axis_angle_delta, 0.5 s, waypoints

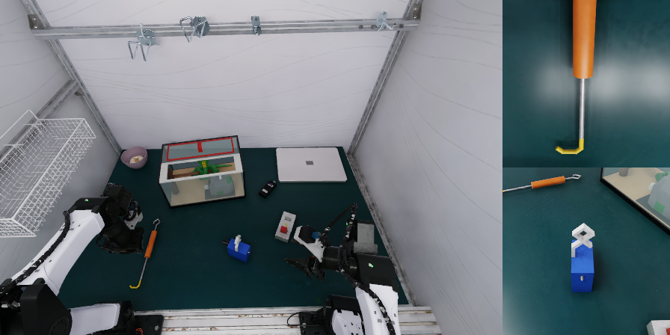R 144 -180 207, 38 81 -44, 91 -42 1, 55. L 194 304 118, 0 -1 -100, -1 -100 1, 36. Camera -129 -75 856, 67 0 -74, -2 -100 -2

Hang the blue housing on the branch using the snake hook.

right position: -0.1 0.0 0.0; rotation: 0.41 0.91 -0.09 0.2; gripper: 5.6
left position: 5.9 0.2 -7.4; rotation: 0.00 0.17 -0.98 0.5; gripper: 4.2
